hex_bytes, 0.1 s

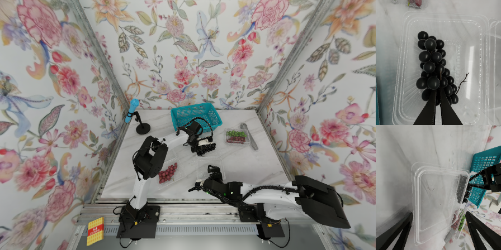R 135 746 244, -15 68 72, -15 -74 66, 92. L 86 757 416, 48 88 6, 12 1 -99, 7. Camera 797, 0 77 64, 100 0 0

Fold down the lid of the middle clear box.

7ED81B8238037F87FE03B7F07FA803800800800ECE
